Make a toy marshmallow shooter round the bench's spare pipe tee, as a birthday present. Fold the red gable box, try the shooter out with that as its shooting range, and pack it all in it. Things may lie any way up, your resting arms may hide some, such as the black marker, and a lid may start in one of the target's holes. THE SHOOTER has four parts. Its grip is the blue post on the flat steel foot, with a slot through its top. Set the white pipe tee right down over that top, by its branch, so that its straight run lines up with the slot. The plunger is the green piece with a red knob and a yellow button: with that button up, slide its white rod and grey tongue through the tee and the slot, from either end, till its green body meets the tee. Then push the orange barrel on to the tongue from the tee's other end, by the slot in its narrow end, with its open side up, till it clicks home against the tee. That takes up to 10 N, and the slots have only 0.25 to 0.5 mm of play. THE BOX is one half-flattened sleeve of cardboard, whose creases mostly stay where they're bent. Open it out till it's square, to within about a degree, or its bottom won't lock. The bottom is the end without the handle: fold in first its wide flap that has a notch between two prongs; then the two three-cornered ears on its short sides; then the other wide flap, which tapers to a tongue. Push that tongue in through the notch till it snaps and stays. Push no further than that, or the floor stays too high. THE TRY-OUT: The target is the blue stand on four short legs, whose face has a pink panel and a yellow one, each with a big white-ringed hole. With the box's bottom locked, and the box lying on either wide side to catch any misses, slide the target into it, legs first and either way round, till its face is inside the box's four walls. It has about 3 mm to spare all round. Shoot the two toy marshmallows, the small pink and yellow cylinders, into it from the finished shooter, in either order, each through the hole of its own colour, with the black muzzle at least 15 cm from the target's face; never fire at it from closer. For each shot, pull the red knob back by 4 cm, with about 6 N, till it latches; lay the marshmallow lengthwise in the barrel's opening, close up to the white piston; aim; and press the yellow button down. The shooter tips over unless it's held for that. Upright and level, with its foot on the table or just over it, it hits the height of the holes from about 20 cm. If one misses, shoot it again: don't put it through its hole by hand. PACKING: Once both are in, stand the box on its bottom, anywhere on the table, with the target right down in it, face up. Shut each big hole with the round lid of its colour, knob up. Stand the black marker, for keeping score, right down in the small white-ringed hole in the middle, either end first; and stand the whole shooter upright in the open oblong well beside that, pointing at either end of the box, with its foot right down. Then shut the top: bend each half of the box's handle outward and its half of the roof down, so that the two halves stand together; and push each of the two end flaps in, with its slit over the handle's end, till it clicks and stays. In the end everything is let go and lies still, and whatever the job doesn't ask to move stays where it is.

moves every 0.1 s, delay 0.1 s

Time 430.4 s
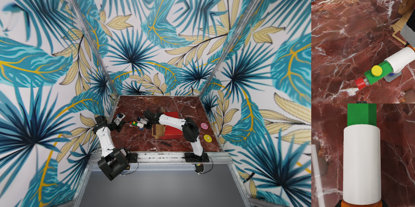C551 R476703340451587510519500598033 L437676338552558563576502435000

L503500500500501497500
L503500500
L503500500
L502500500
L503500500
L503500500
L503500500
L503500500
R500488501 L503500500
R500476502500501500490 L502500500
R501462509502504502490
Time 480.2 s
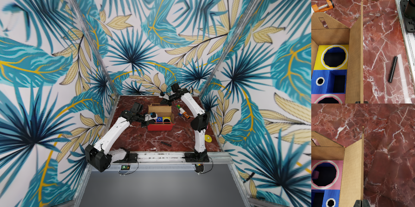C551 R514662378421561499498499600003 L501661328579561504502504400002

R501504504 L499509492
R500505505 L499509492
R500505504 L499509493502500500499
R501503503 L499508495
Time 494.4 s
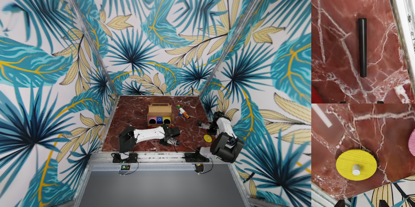C551 R627701323516598493550498587034 L523701305506600506465507406030

R507498490495499496500 L497505501
R507498490495499496500 L497505501
R507498489495500496500 L497505501
R507498489495500496500 L497505501
R506498490495499496500 L497505501
R506498490495499497500 L497504500
R506498490495500497500 L497502500
R507498489495500497500 L498501499
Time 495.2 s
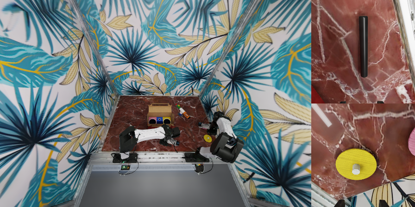C551 R628700323516598493549498587034 L523703305504600507466508406030

R506498490495499496500 L498501499
R506498490495499496500 L498501499
R506498490495499497500 L498501499
R507498489495500497500 L498501499
R506498490495500497500 L498501499
R506498490495499497500 L498501499
R506498490495499497500 L498501499
R506498490495499497500 L498500499
R506498490495499497500
R506498490495500497500
R505499491495500497500
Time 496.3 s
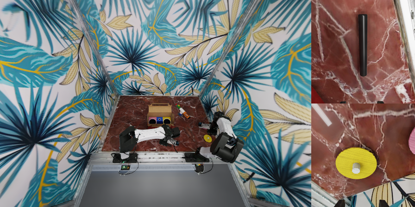C551 R628700323517598493549498587034 L523703305503600507466507406030

R504499492496500497500
R504499492496500498500
R503499492496500498500
R503499492496500498500
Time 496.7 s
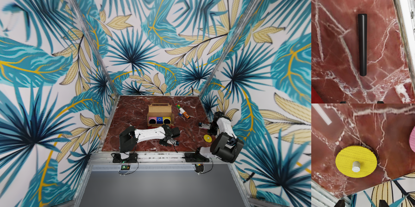C551 R628700322518598492549498587034 L522703305503600507466507406030

R503499492496500498500
R503499492496500498500
R503499492496500498500
R502499493496500498500
R502499493497500499500
R502499493497500499500
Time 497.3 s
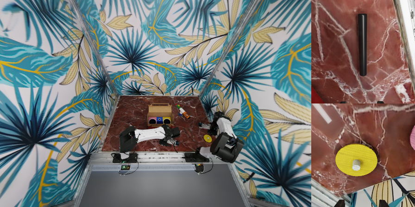C551 R629700322519598492549498587034 L522703305503600507466507406030

R501499493497500499500
R501499494497500499500
R501499494497499499500
R501499494497500499500
R501500494497500499500
R501499494497500499500
R501500493497500499500
R503512491497501499500
R504525488497502499500
R506534488497502499500
R509532493
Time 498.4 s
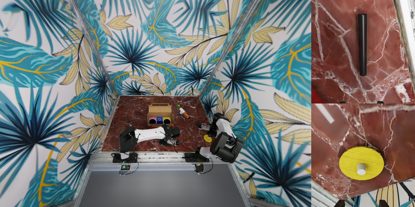C551 R628705319518598489551500586034 L522703305503600507466507406030

R511526499500501498500
R511522501
R510519500
R508517499
